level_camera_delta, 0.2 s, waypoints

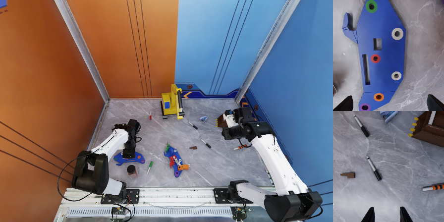R 327 656 396, -6 88 47, 99 0 14, 30. L -223 805 360, -13 99 3, -6 -4 100, 88. Camera 874, 0 76 65, 100 0 0

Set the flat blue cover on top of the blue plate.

R500500500500500500501 L489506490496500506499
